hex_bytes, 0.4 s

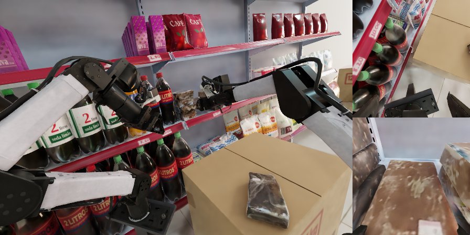R 115 200 786, -46 28 84, 88 -1 48, 80. L -116 168 446, 36 82 44, 77 0 -63, 91. Camera 827, -6 30 95, 98 18 0

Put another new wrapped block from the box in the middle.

82C8057F18078227EC911800800800800800800000
